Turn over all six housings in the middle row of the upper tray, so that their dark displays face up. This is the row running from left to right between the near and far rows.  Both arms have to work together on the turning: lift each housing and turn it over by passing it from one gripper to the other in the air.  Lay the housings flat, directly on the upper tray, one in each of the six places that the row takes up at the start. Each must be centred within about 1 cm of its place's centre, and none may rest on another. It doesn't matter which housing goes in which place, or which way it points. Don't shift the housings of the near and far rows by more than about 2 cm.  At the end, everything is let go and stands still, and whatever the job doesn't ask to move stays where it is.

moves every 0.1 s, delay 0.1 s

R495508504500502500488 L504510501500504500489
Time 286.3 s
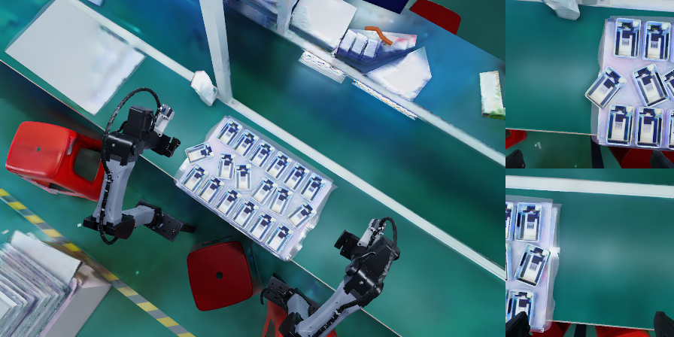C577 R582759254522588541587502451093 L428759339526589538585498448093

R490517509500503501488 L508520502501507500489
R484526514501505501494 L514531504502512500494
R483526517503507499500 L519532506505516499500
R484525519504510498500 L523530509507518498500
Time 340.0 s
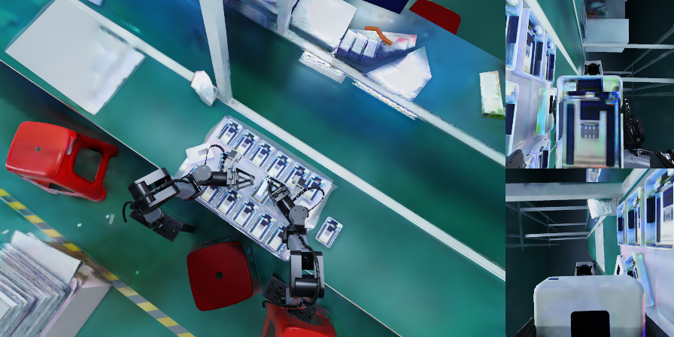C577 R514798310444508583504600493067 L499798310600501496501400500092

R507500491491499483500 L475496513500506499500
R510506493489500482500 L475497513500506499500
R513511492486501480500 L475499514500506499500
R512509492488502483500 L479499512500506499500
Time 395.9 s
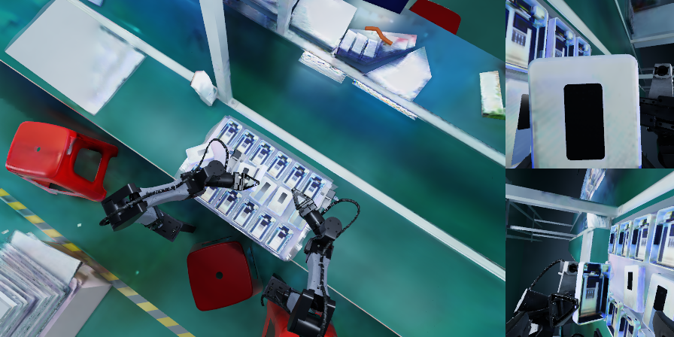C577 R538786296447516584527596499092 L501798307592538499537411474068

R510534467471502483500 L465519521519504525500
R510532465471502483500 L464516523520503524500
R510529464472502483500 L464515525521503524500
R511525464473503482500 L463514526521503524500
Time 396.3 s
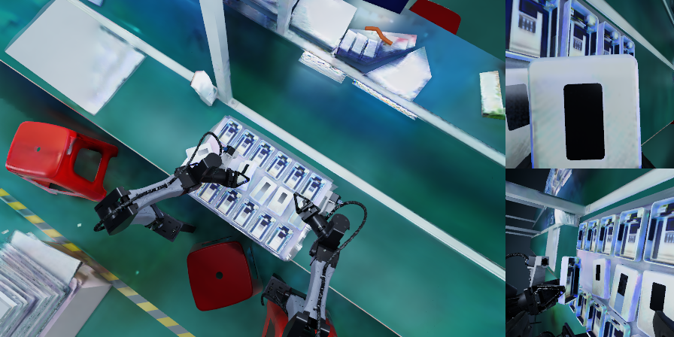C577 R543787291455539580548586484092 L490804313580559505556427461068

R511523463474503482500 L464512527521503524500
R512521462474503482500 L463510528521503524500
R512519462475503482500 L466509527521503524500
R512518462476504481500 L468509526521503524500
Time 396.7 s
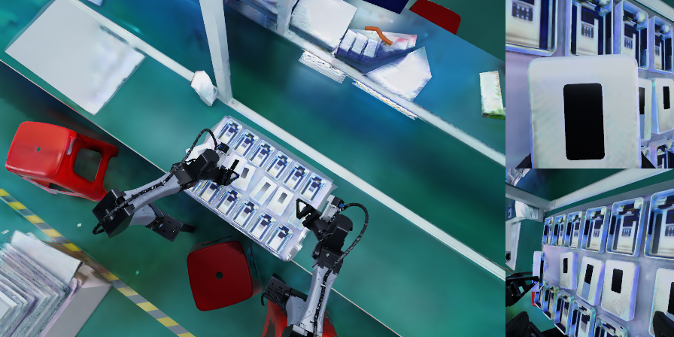C577 R547787284469560574566569471092 L479810319564575516570450449068

R512516461476504481500 L476508522521503524500
R513514462477504480500 L482508520521502524500
R513512463477504480500 L490506516519501521500
R513512462477504480500 L496507513517501519500
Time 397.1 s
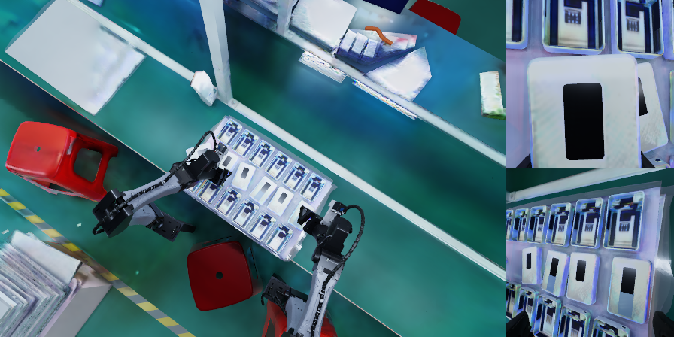C577 R552786277487575565579547461092 L471814323547583528577476441068

R514511462478505480500 L497513511510500516500
R514510463479505481500 L498516511505500513500
R511510468482505486500 L499512511503500509500
R509510472484505490500 L501510508501500507500
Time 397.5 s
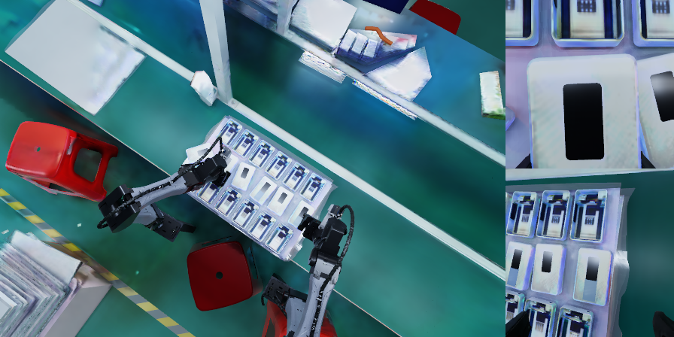C577 R556785270505584554587523456092 L470819324535587534579493439068

R507510476486505492500 L503508508501501506500
R505508478488504493500 L504509507500501505500
R503507480489504495500 L503509506500501505500
R503506482491504496500 L503506506501501504500
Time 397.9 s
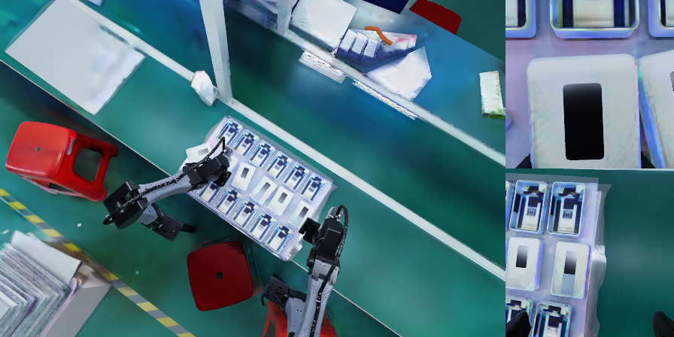C577 R559786266515587547588510454092 L469823324530589533579496439068

R502506484492504497500 L504505506501501504500
R501507485492504498500 L504505505501501504500
R500507485492504498500 L504506504501501504500
R499507486492504500500 L504504504501502503500
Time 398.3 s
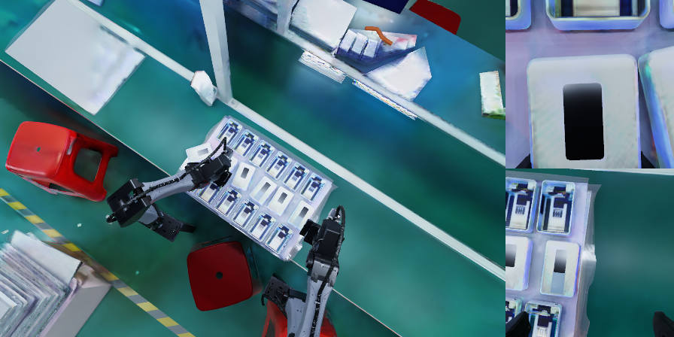C577 R560785265521587545588503453092 L469825324527591532579497439068

R498507487493504501500 L504501504
R498507488494503502500 L504499505
R497508489494503502500 L504499505
R497508489494503502500 L505499505
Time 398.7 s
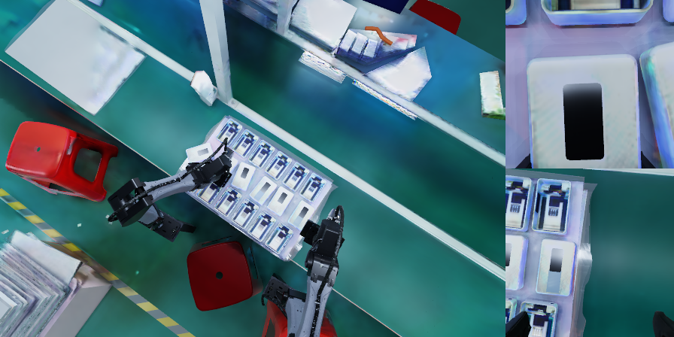C577 R561785264522587544588501453092 L469826324527591531579498439068

R497508489494504503500 L505499505
R497507491495503503500 L504499505
R498505494497503502500 L501500503
R499504497498502501500
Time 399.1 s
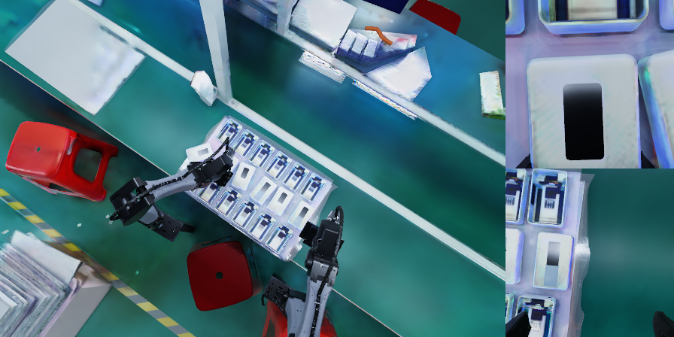C577 R560786262522589540588500452092 L470826325526591532579499438068

R499502499
hold
hold
hold
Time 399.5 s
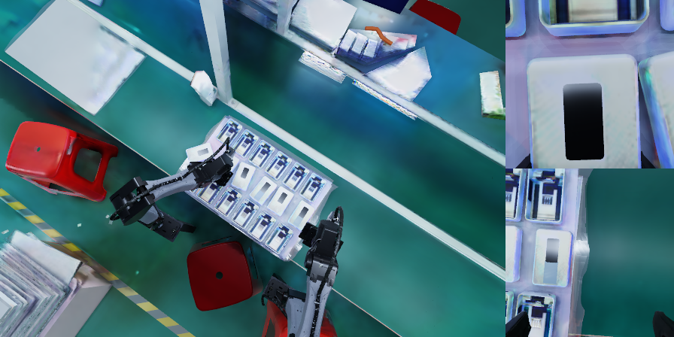C577 R560786261522589539587500451092 L470826325526591532578500438068

hold
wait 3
L500500500500499500514
L500500500500499500512
L500491500501499497508
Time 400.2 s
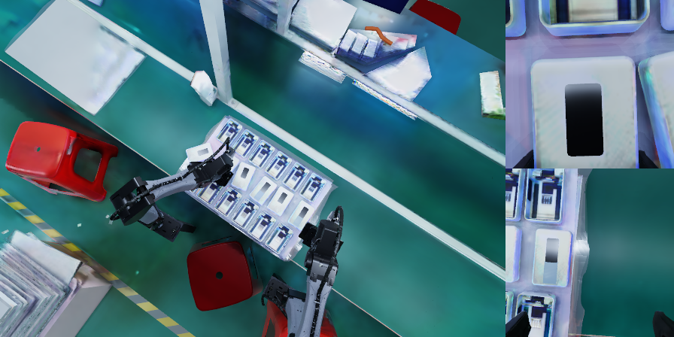C577 R560787261522590539587500451092 L470826325526591532578500438075

L501482500503500495500
L501472499505500492500
L501465499506500490500
L497466495504500492500
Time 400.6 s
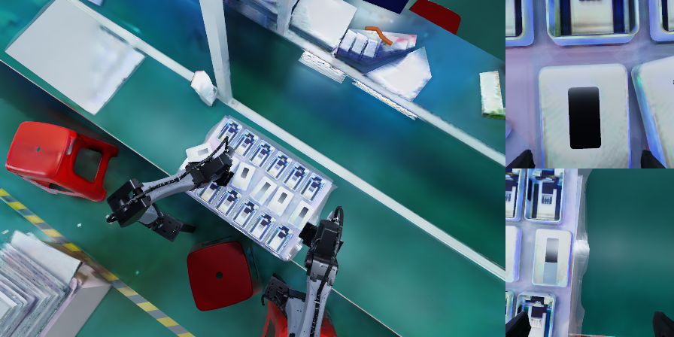C577 R560787261522590539587500451092 L471821326530589535578498438079

L493471490502500497500
L488464482
L486450478
L485440478
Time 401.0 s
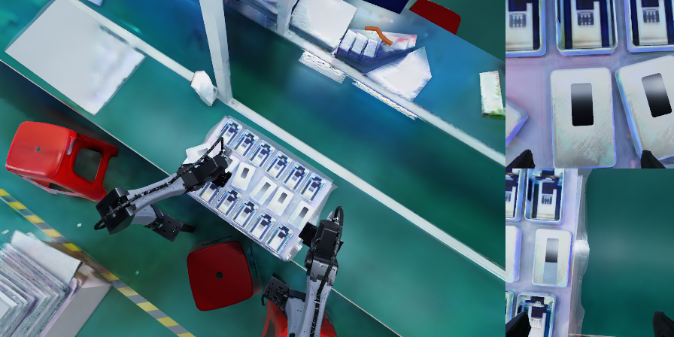C577 R560787261522590539587500451092 L470811323534586538577497437079

L482441477
L480462480497497502500
L480479483496497504500
L483494489496497505500
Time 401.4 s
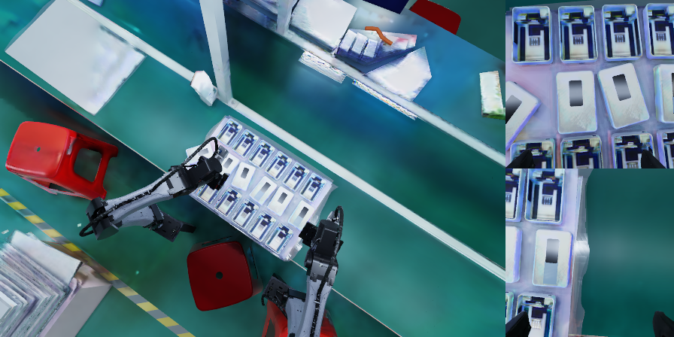C577 R560787261522589539587500451092 L468792318538584539577495436079

L488498492498498503500
L493498496
L496497497
L497497498
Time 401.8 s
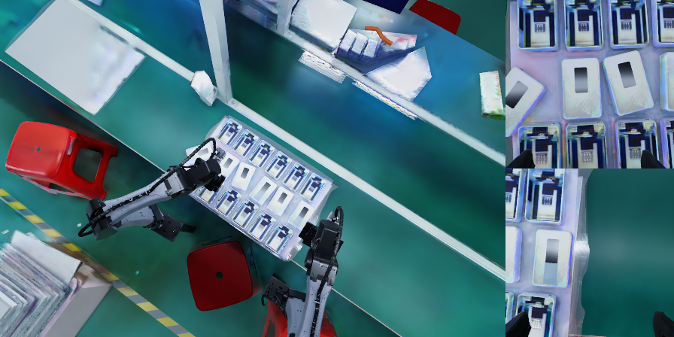C577 R560787261522589539587500451092 L466791316534586537578497437079

L497496498
L498497499
L498498499
hold
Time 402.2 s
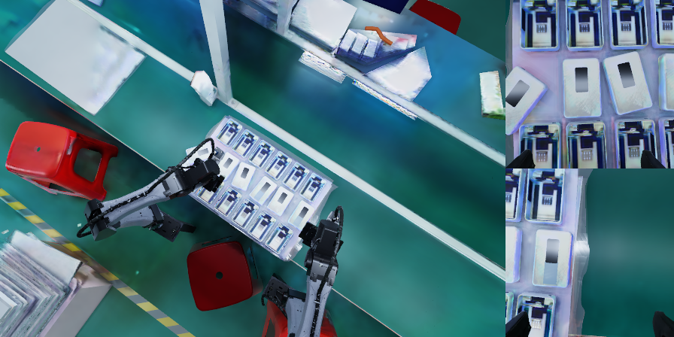C577 R560787261522589539587500451092 L465790316534586538578496438079

hold
hold
hold
hold
